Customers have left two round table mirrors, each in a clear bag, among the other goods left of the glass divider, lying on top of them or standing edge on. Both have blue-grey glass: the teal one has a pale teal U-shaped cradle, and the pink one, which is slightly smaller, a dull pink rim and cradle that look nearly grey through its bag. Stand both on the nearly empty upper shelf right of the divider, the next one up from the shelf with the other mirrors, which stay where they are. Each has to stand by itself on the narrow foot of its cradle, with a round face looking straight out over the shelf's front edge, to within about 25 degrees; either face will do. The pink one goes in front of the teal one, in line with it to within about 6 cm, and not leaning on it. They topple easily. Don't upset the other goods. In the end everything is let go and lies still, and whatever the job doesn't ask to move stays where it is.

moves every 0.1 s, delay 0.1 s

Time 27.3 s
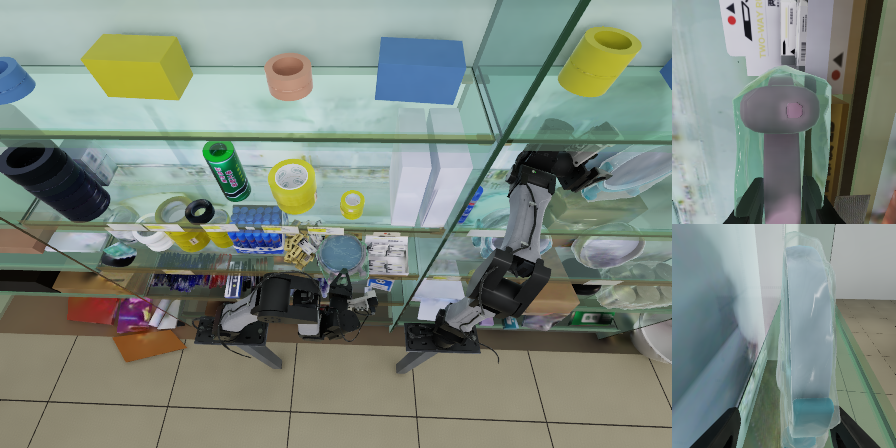C559 R656641374599512507507501400061 L505732347519506598500600493029

R489509489497502502500 L499499500500500499471
R493510489496502502500 L499499500500500499471
R495510489496503502500 L499500500500499500473
R496511489496503502500 L499500500500499500473
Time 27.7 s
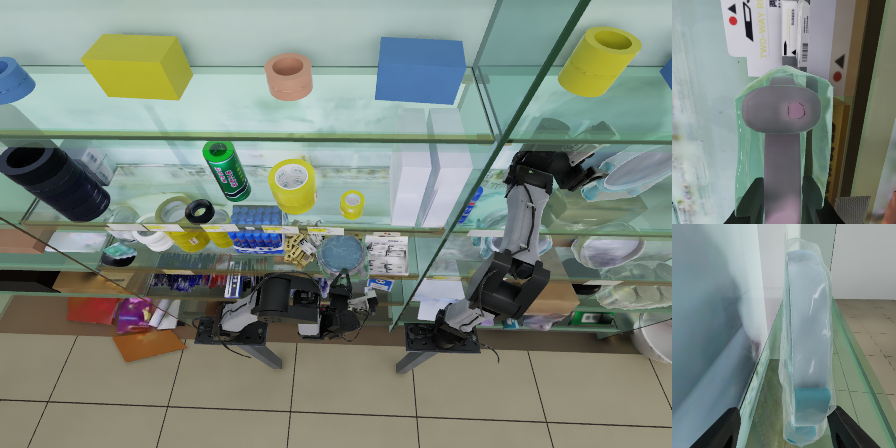C559 R654641374599512508508502400061 L506732347519506598501600493028

R496511489496503502500 L499500500500499500473
R496511489496502502500
R496508491497502502500
R497504494
R498502497
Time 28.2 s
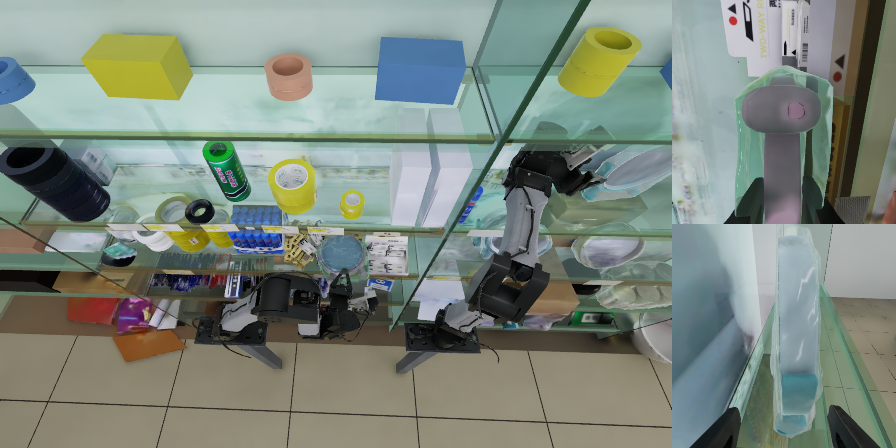C559 R653643372599514506506499400061 L506732347519506598501600493028

hold
hold
hold
hold
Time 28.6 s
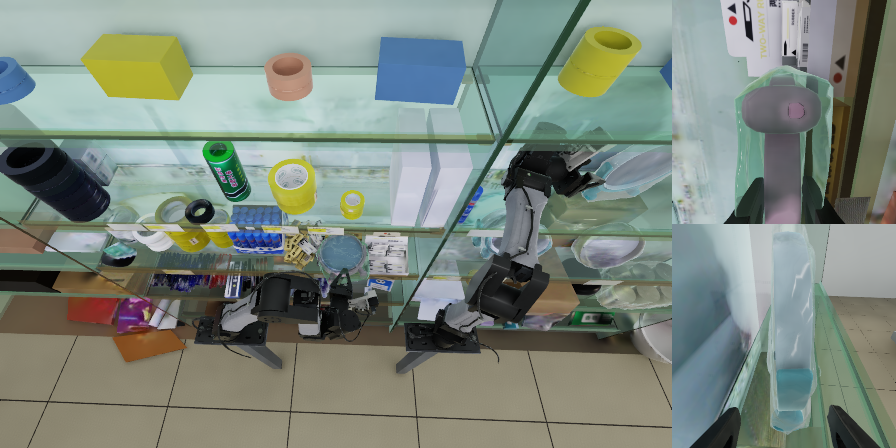C559 R653643371599514505505499400061 L506732347518506598501600493028

hold
hold
hold
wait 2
L498495499
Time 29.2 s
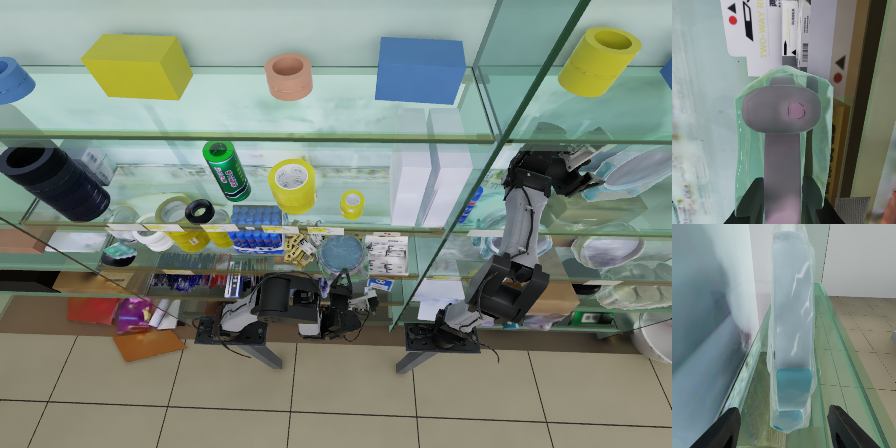C559 R653643371599514505505498400061 L506732347518506598501600493028

L497489498
L496485497
L496481496
L498479495
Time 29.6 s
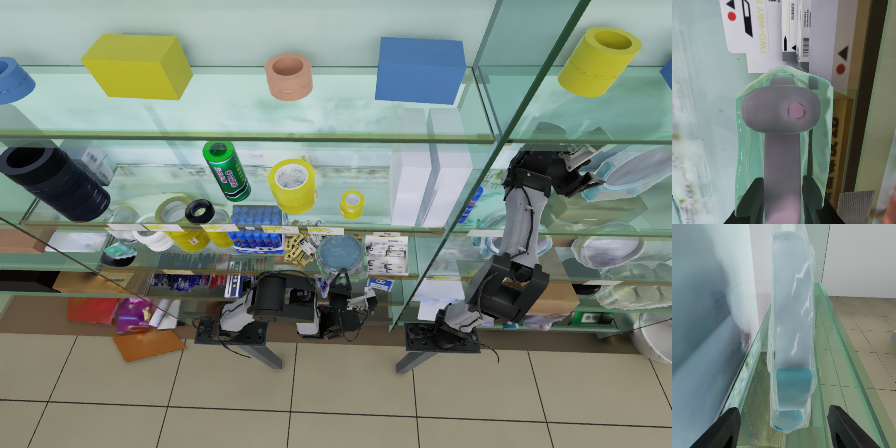C559 R653643371599514505505498400061 L504731347518507598499600493028

L499478495
L499479493
L499480492
L499481492
